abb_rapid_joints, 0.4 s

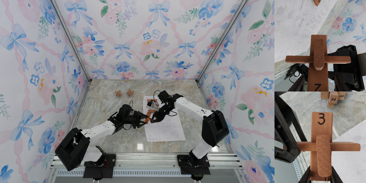R joints 31 98 74 -59 -40 -19, 226 -44 127, -26 60 -75, 70 -42 -58, 27. L joints -38 76 34 12 36 -98, 225 6 145, 20 -89 -40, 52 -25 81, 47. Camera -123 67 879, 63 0 -78, 0 -100 1
T_ROB_R: MoveAbsJ [30.8,97.9,73.5,-59.1,-40.4,-19.0], vmax, fine, tool0;
T_ROB_R: g_MoveTo 27.4;
T_ROB_L: MoveAbsJ [-37.8,75.5,34.0,12.1,35.6,-98.5], vmax, fine, tool0;
T_ROB_L: g_MoveTo 46.9;

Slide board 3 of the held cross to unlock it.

T_ROB_R: MoveAbsJ [30.8,97.9,73.5,-59.1,-40.6,-19.1], vmax, fine, tool0;
T_ROB_R: g_MoveTo 17.0;
T_ROB_L: MoveAbsJ [-32.4,67.3,32.4,4.1,39.7,-89.4], vmax, fine, tool0;
T_ROB_L: g_MoveTo 47.7;
